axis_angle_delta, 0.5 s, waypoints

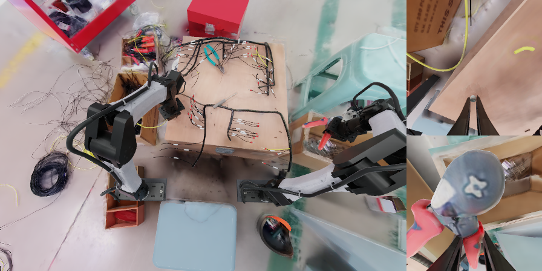R 261 -571 347, 9 -12 -99, -57 -82 5, 30. L 343 142 324, -3 1 -100, 57 -82 -2, 7. Camera 54 -1 1011, 28 0 -96, 1 -100 0

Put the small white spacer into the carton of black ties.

right position: -2.4 -10.2 -4.5; rotation: -0.02 -0.09 -1.00 43.1; gripper: 0.0
left position: 0.6 -0.2 1.3; rotation: -0.08 -0.97 -0.22 1.8; gripper: 0.0
